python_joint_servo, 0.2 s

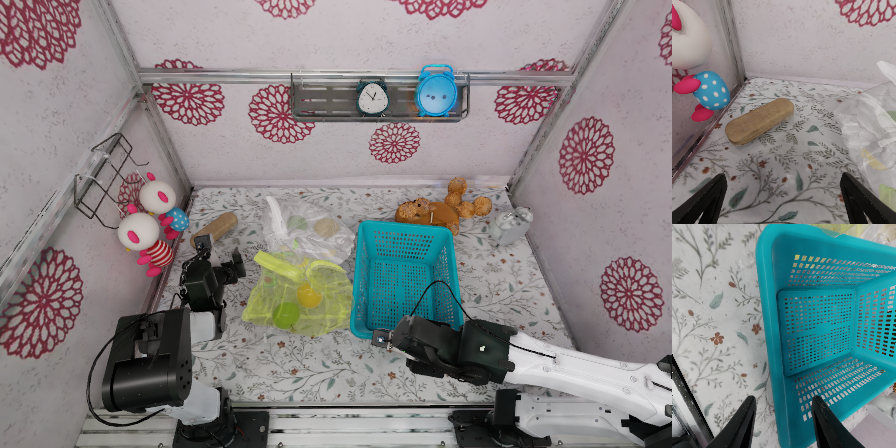R joints 68 64 51 -58 23 -16, 146 -115 151, 49 12 -86, 86 -19 47, 45. L joints 8 88 22 48 -1 -3, 391 367 121, 94 15 -30, 16 -99 2, 92. Camera -127 61 885, 63 -1 -78, -1 -100 0
right.servo_j([1.191, 1.117, 0.897, -1.018, 0.401, -0.276])
right.gripper.move(0.045)
left.servo_j([0.145, 1.536, 0.388, 0.833, -0.011, -0.047])
left.gripper.move(0.092)

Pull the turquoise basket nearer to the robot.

right.servo_j([1.146, 1.271, 0.965, -1.079, 0.375, -0.321])
right.gripper.move(0.044)
